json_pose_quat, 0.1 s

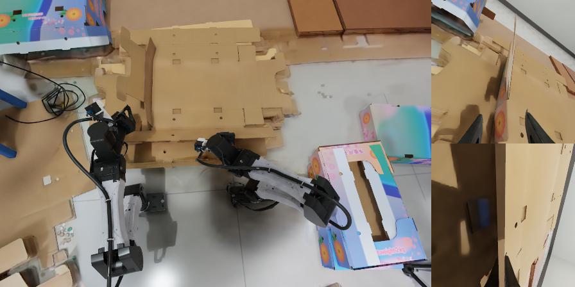R 225 -114 129, 80 5 -60, 60 -3 80, 3. L 282 237 260, 95 -6 -30, 11 -86 51, 45. Camera -151 -29 1017, 36 -6 -93, -8 -100 3
{"right": {"position": [0.225, -0.114, 0.129], "rotation": [0.297, 0.635, 0.628, 0.338], "gripper": 0.003}, "left": {"position": [0.282, 0.237, 0.260], "rotation": [0.181, 0.780, 0.198, 0.565], "gripper": 0.045}}

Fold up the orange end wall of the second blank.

{"right": {"position": [0.226, -0.114, 0.129], "rotation": [0.297, 0.636, 0.627, 0.339], "gripper": 0.000}, "left": {"position": [0.281, 0.239, 0.259], "rotation": [0.181, 0.777, 0.209, 0.565], "gripper": 0.046}}
